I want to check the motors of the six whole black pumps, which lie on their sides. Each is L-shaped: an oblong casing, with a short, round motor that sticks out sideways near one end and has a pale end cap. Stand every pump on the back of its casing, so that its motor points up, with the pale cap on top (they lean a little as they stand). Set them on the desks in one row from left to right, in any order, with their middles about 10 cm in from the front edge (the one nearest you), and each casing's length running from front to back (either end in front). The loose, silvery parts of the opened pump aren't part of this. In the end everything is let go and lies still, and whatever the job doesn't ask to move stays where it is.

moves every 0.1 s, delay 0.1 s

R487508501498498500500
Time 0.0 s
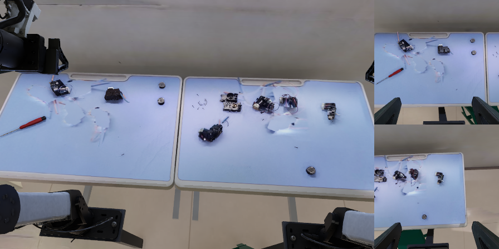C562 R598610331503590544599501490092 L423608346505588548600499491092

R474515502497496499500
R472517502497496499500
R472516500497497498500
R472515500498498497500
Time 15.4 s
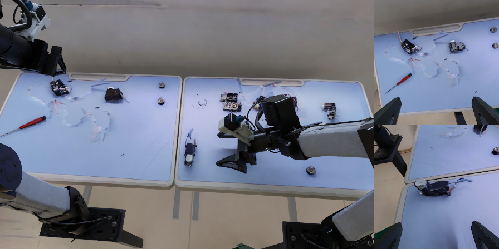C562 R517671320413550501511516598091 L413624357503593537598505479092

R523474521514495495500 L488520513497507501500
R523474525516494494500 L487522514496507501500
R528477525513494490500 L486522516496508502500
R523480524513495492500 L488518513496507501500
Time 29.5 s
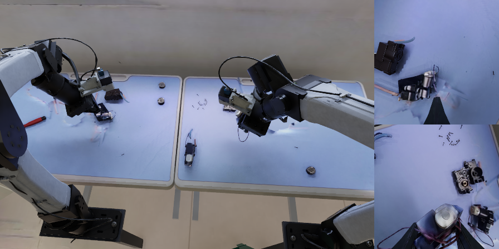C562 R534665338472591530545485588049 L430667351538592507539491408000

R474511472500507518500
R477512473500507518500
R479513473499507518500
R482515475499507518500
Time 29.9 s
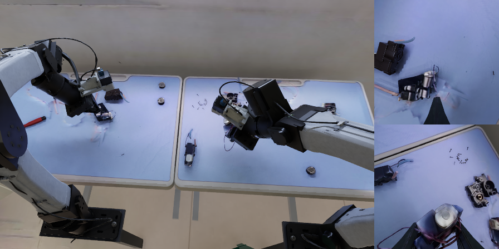C562 R525667333457581539552486585049 L430667351538592507539491408000

R483517476499507517500
R487519478499506516500
R491519480499506515500
R498518485496506510500
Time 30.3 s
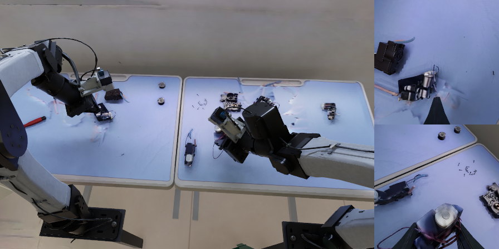C562 R517669329443567548557490581049 L430667351538592507539491408000

R500523486495505508500
R500523488497505509500
R501523488497505507500
R504525487495505505500
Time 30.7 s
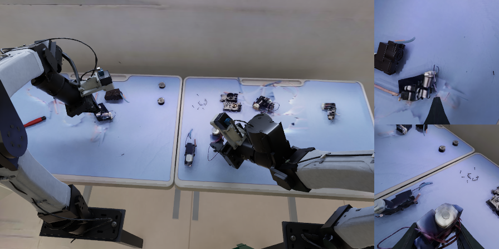C562 R515671328436556553561494579049 L430667351538592507539491408000

R504522490497504505500
R504521491497504505500
R505523490495503502500
R506522490494502500500
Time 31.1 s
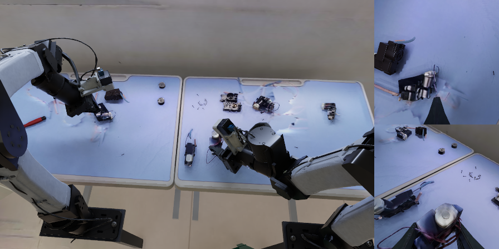C562 R514674327434549556563497577049 L430667351538592507539491408000

R505517491495502499500
R505513492495501499500
R504511493496501499500
R504510493496501499500
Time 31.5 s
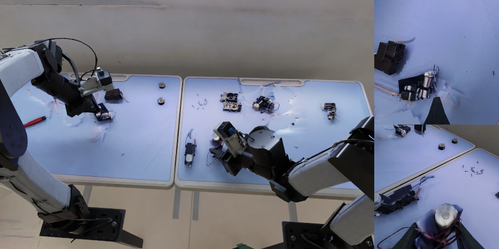C562 R514677327434550556564498577049 L430667351538592507539491408000

R504510493496501499500
R504510493496501499500
R503508494496501499500
R502505496
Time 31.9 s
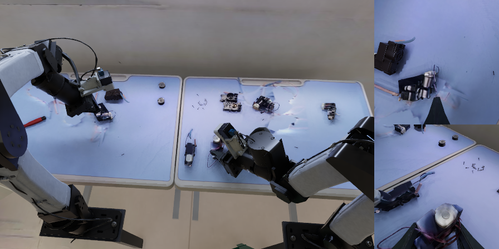C562 R515678326435551555564499577049 L430667351538592507539491408000

R501502498
R501502499
hold
hold
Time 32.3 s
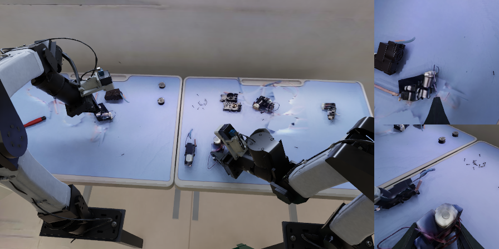C562 R515679325435552555565501576048 L430667351538592507539491408000

hold
hold
hold
R500500500500500500540 L500499500500500500532
R500500500500500500540 L500499500500500500532
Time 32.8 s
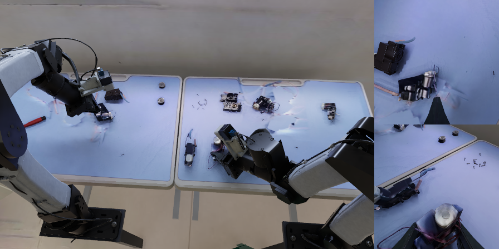C562 R515679325435553555565501576057 L430667351538592507539491408007

R500500500500500500526 L500499500500500500517
R500500500500500500506
hold
hold
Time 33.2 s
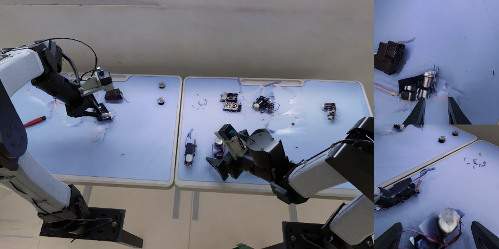C562 R515679325435553555565501576091 L430667351538592507539491408031

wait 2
R508489499 L498490499
R516478498 L497480499
R524466504501499499500 L495478501500500501500
R529462512502498498500 L495481503501500503500
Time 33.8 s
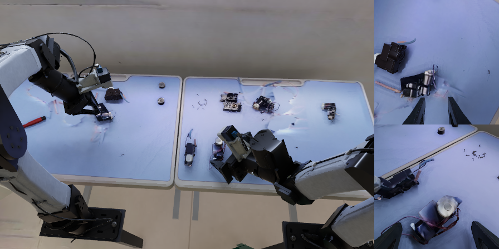C562 R520679323438558553566502575091 L430663352538592507539491408031

R525467512502495497500 L495488501499500503500
R522465517503493497500 L494493500498499505500
R523466519502491496500 L493495500497498507500
R520468519503491497500 L494497500497498507500
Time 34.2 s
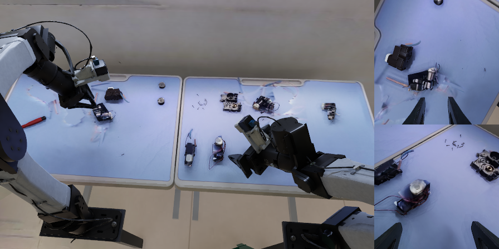C562 R533674324445568549568502573091 L430657353537593508538493408031

R520469520504490496500 L493499501496498508500
R524472520503490494500 L492502502495497509500
R520474519504491496500 L493504502495497508500
R522475521504491495500 L493510502494496508500
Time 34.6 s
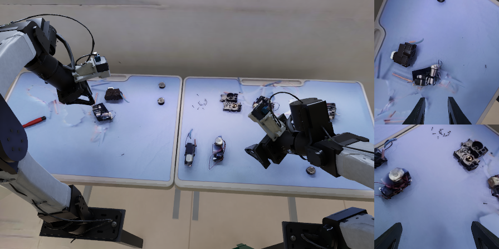C562 R544670328451576542566502575091 L429655354531595508539495408031

R527480520501491493500 L493515501493496509500
R522483519502492494500 L494516500492496507500
R524482522503491493500 L494518500492496508509
R529484521500491492500 L493518501492496509509
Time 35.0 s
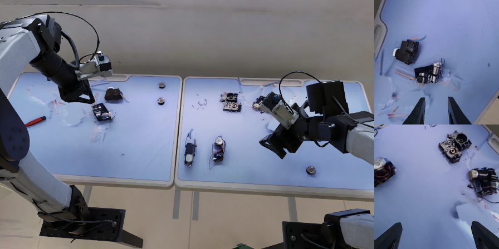C562 R553668331457583536564500577091 L429655355525597506540496408033

R523486520502493494500 L494517500493496508500
R524486522502492493500 L493517500492496508509
R530488521499493490500 L493518500492496509509
R538489525498494488500 L493519500492496511513
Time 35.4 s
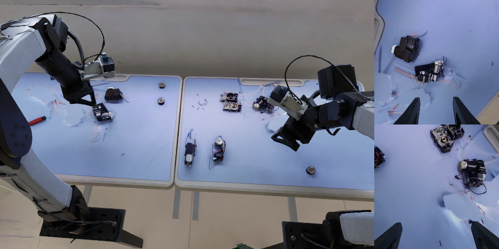C562 R561666334462588527560501580091 L428657356519598504541496409046

R541491526499493486500 L493520499491496511510
R541492524498493485500 L493519500492495512514
R540494523498493485500 L492519501492495512509
R540494523497494484500 L492518499492495512513
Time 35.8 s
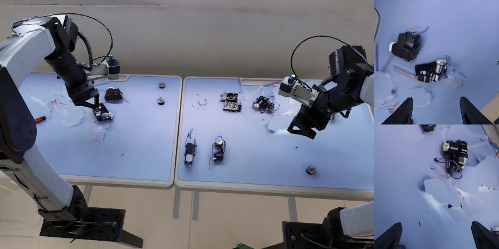C562 R573665339473595518557501582091 L429660356510599500543496410064

R540496521496494484500 L492518500492495512509
R539496520496495484500 L492517499492495512513
R538497519495495484500 L492517499492495513510
R537498518495495484500 L491517498492495513513
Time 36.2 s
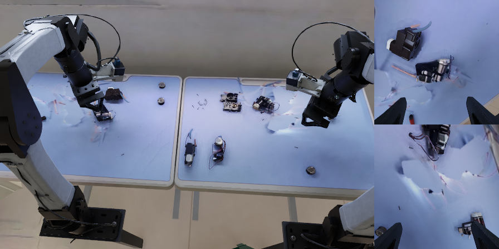C562 R583665344487599509553499585091 L428662357501600497545497411081

R536499517495495484500 L491517499493495513509
R535499515494496484500 L491517499493495513500
R534499514493496484500 L491516498493495513500
R532499514493496484500 L491515498492496513500
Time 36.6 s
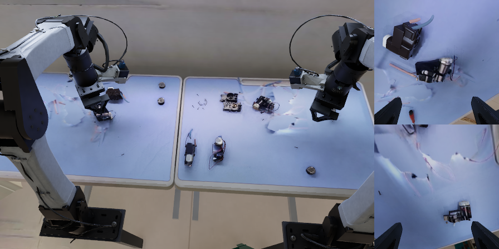C562 R592666348502600500549499587091 L428664358492599493547497412091

R530500512494496484500 L491515498493496513500
R523499510496497488500 L491514499494496511500
R520499508496497489500 L492513498494496511500
R518499508496497489500 L492512498494496511500
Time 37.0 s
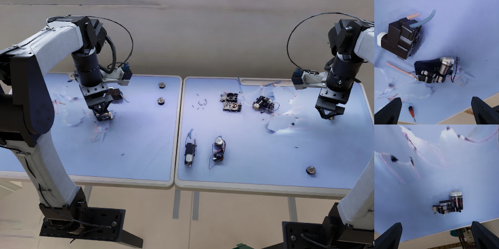C562 R599667350516598492547500588091 L428666358485598489549498413091

R517499508496497490500 L492512498495497510500
R515500507495497490500 L492513498495497510500
R513500508495496490500 L491512497494497511500
R510501508495496490500 L492512498494497511500
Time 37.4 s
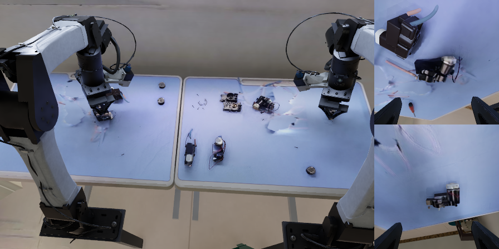C562 R603668351526596486546500589091 L428666358479597487550499413091

R509502507494496488500 L492513498494497512500
R509502506493496486500 L492512498494497512500
R507501506496497489500 L492512497495497510500
R506499506499499493500 L492511498496497508500
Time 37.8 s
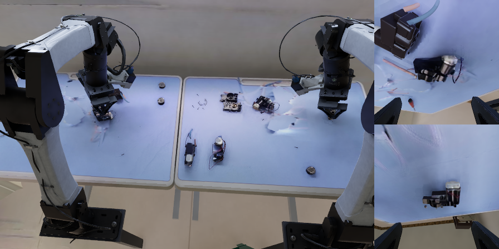C562 R605669351537591480542503591091 L428667358473595483551499414091

R506496506501500496500 L492510498496498507500
R505497506 L492510498496498506500
R503497505 L493510497496499506500
R503498505 L494508497497499504500
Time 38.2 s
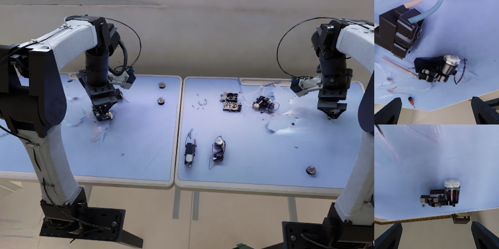C562 R606669351541589479541502591091 L427668358470594482552500415091

R502499504 L496504498498500503500
R501500502 L498502498
L499502498
hold
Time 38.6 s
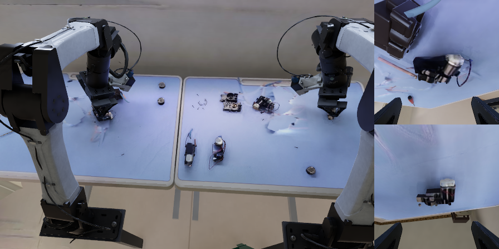C562 R606669352541589480541501591091 L426669358467592480552501415091

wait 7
R501509500 L500510499
R501519499 L500519499500502500500
R501527497499501500500 L500527497499503500500
R500532492496501501500 L499528496498504500500
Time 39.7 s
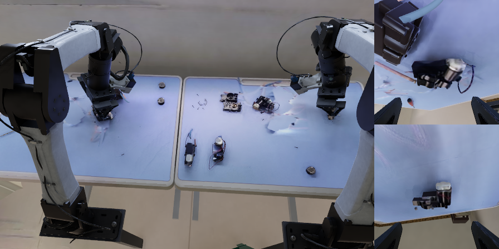C562 R606671354541589482541499591091 L426673357467592480552501415091

R500529491496501501500 L498523497498504500500
R500524492497501501500 L498518498498505500500
R500517492 L498512499499504500500
R500513492 L498508499499503500500
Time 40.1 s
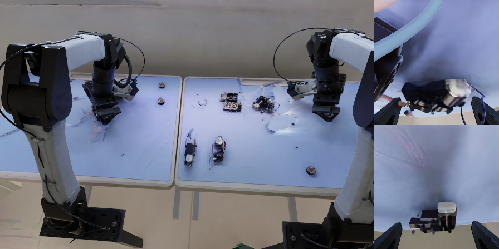C562 R606678354541589480541501591091 L426680357466592480551500414091

R500510492 L498505499
R500508493 L498503500
R500507493498501501494 L498503500500502500494
R500507493498501501494 L498503500500502500494
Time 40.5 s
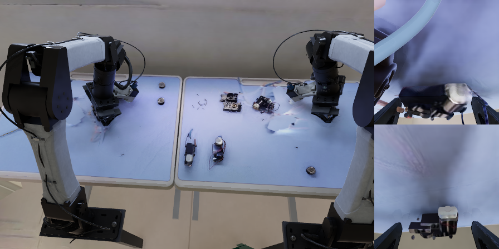C562 R606679353541589480542501591090 L426681356466592480550499413090

R500506494499501501488 L498502499500502500488
R500504496499501501488 L498501499499502500488
R500501498500501500488 L499500500500501500488
R500500500500501500488 L499499501500500500488
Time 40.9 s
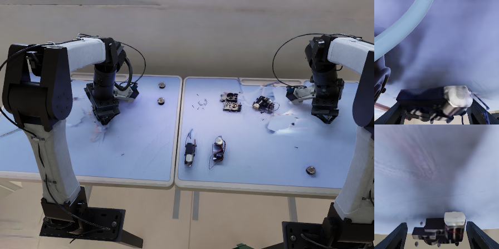C562 R606681352541589479542502591075 L426682356466592480548499413074

R500500500500500500488 L499500501501500500488
R500500500500500501488 L500500501501500500488
R500500500500500501488 L500499500500500500488
R500500500500500501488 L500499500500500500488
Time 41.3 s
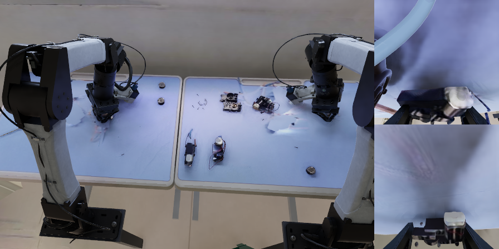C562 R606681352541589479542502591061 L426682356466592481548499412058

R500500500500500500494 L500499501500500500494
R500500500500500500494 L500499501500500500494
R501495500500500500494 L500494501501500500494
R500490500500500500504 L500489501501500500504
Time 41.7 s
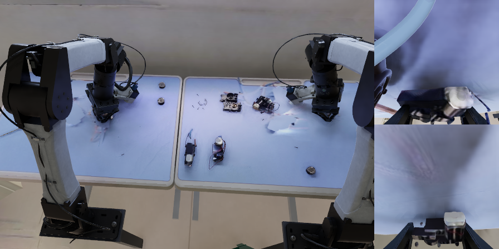C562 R606681352541589479542502591061 L426682356466592481548499412057

R499482500502500506500 L502480501502499495500
R497473501505500511500 L503472501504499489500
R493464503509500517500 L508464503508499481500
R488455505512499521500 L511457503510498476500
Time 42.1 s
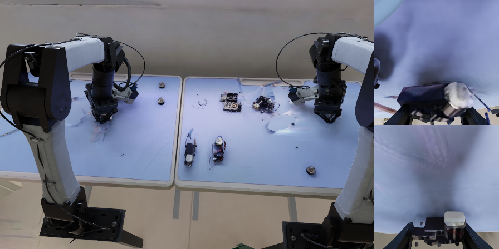C562 R606680349535591476545507589061 L426679355469593479548496412057

R488460508512498516500 L510467501507499481500
R490471510510497510500 L510480500504500487500
R492480509507496505500 L508490500502500492500
R495483508505496502500 L506491500502499494500
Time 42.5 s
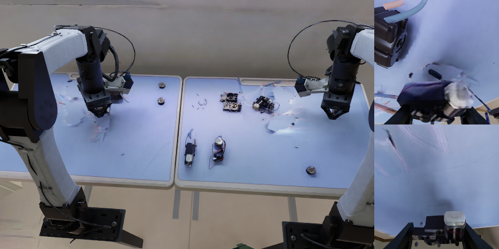C562 R605674349521596481545508589061 L427672355483597484548494412057

R497483508505497501500 L504491501502499495500
R498483508505497500500 L503491501502499496500
R498483507505498500500 L502491502503499497500
R498486506504498500500 L501492503503499498500
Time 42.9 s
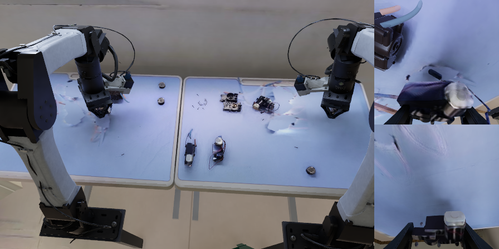C562 R604672350520597483544507590061 L428672355486598484548492412057

R498492503 L500494502
R499499501 L500498502
R499502499
R499502499
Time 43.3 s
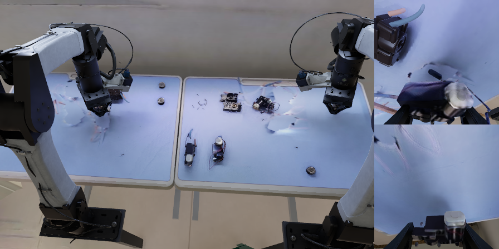C562 R604669351520597486543504590061 L428670355488598485548493413057

R500502499
R500502499
R500502499
R500502499
R500502499
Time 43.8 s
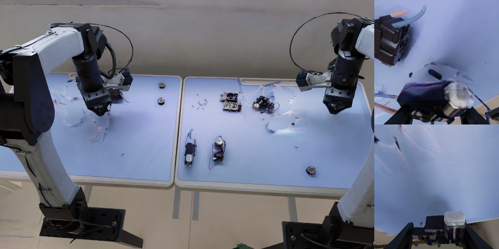C562 R604669351520597486543504590061 L428670356488598486548493413057

R500502499
R500502499
R487499493501499505500 L510497493501502495500
R473495486503498511500 L520493486503504489500
R474495486503498510500 L520493485503504489500
R466493487505497513500 L526496480502505486500
R461497485505497515500 L531502478502505484500
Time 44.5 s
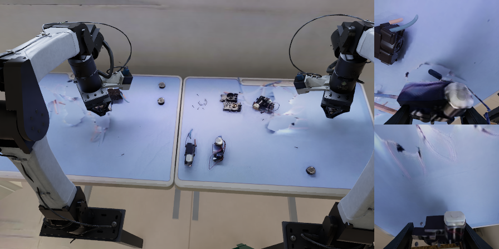C562 R599668347513598488542506591061 L431666353495599490547493412057

R466500485503497513500 L527505478500505487500
R463500485503497515500 L531504477501506485500
R460501484504497517500 L534504476502507483500
R468501487503497513500 L528504478500506486500
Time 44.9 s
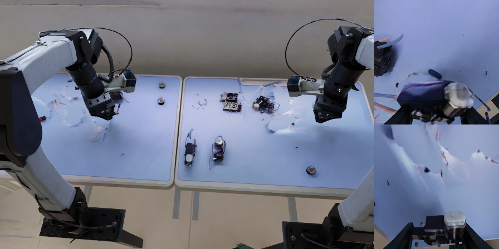C562 R589667343500600492538508592061 L438666349508599494543491410057

R465500486504497515500 L530503477501506484500
R462501485505497517500 L532505477502507482500
R457502480504496519500 L536506471502508480500
R454501480505495521500 L538505471502508479500
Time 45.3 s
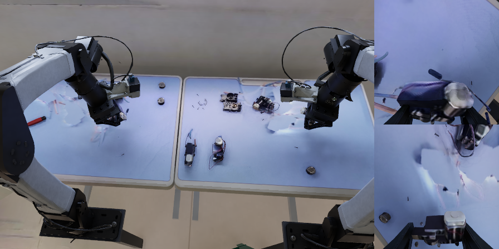C562 R580668338486599497535508593061 L445666344523597499537490408057

R455502481505495522500 L538505471502508478500
R456503480504496522500 L537505471501509477500
R457503480504495522500 L536506471501509477500
R458503480503495523500 L535506472502509477500
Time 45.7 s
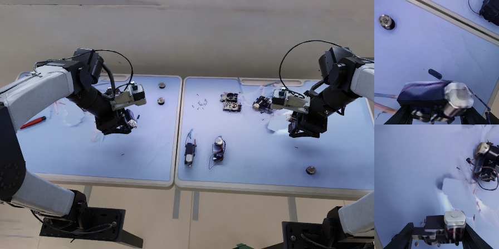C562 R568669334468595502529507595061 L454667338542591503530489405057

R460502481503495523500 L534506472502509477500
R461502481504495523500 L532505472501509477500
R462502481504495523500 L531506471501509477500
R463502481503495523500 L530506472501509477500
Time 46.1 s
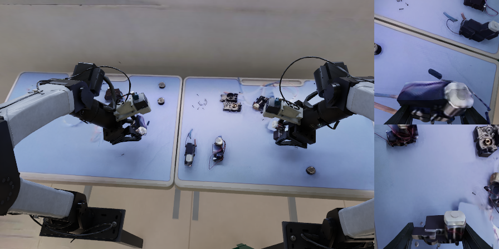C562 R558671329450586507524506597061 L462668334560580506521491403057

R465502482502495524500 L528506471501510477500
R467503481502495524500 L526506472500510477500
R469503481502495524500 L524506472500510477500
R471502481501495523500 L523507472500510477500
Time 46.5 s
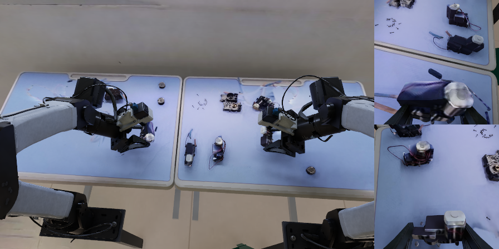C562 R549673326433574510518503598061 L469670330575565507513495401057

R473503481500495523500 L521510472499510477500
R475505482499495523500 L518512471497510477500
R482505482495496518500 L513509473494508483500
R484506481494496518500 L511508474494508483500
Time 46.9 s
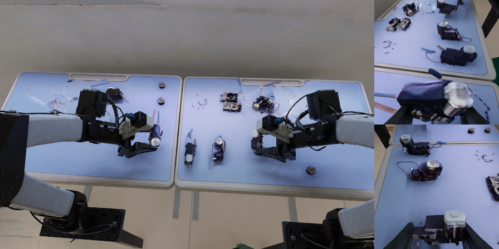C562 R543674324420559513513497599061 L474672328587548505506500400057

R486505486497496518500 L510507478498508483500
R488507485496496516500 L508509477496507485500
R490507485495496515500 L506509476495507486500
R492506487496497514500 L504508479495506487500
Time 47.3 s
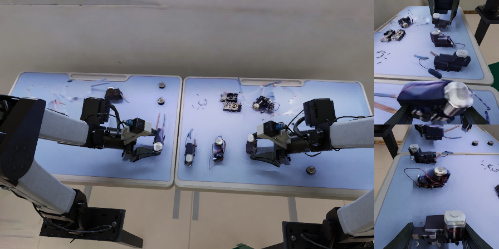C562 R539676323413547511510496599061 L477674326593536502501504400057

R493506487496497513500 L503509479495506488500
R494506487495498510500 L502508480495504491500
R496506488494498508500 L501508482494503493500
R497505489494499506500 L500507482493502495500
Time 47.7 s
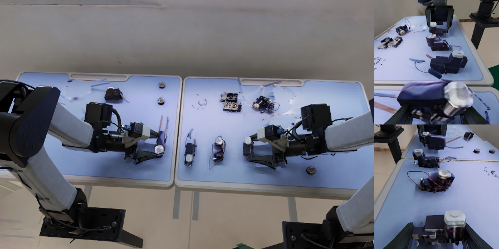C562 R537678322408539509507495600061 L478676325596527499497507400057

R498504490494499504500 L500506483492502497500
R498502491495500504500 L499504484492501497500
R498502491495500503500 L499504485492501498500
R498502492495500503500 L499504485492501498500
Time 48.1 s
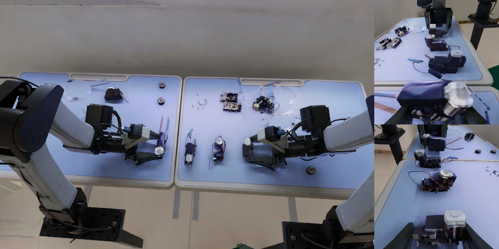C562 R537679322408538508507495600061 L478676324597526498497507400057

R499502492495500503500 L499504485492501498500
R499502493496500503500 L499504488493501498500
R499501495497500502500 L500502492496501499500
R499500498 L500501496
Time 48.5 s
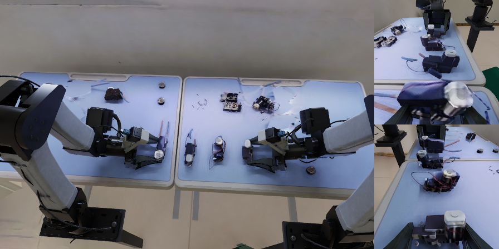C562 R537679320407536507507499600061 L478677321597525496496502400057

R500500500
hold
hold
hold
